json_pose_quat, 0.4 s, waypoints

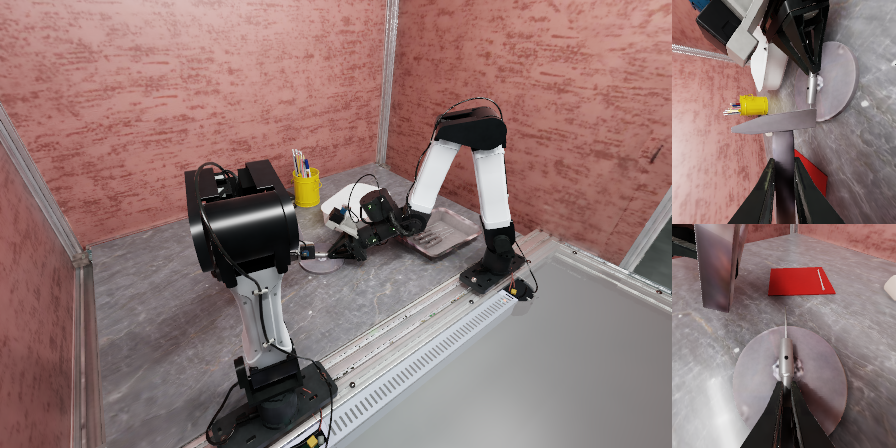R 288 3 23, 49 70 -53, 82 -58 0, 11. L 307 139 99, 54 -73 -42, -40 22 -89, 22. Camera -270 375 561, 69 -47 -55, -57 -82 0
{"right": {"position": [0.288, 0.003, 0.023], "rotation": [0.225, -0.776, -0.402, -0.431], "gripper": 0.011}, "left": {"position": [0.307, 0.139, 0.099], "rotation": [0.119, -0.342, 0.770, -0.525], "gripper": 0.022}}

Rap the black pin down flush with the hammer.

{"right": {"position": [0.289, 0.003, 0.030], "rotation": [0.223, -0.776, -0.402, -0.432], "gripper": 0.000}, "left": {"position": [0.266, 0.177, 0.071], "rotation": [0.077, -0.623, 0.704, -0.332], "gripper": 0.000}}
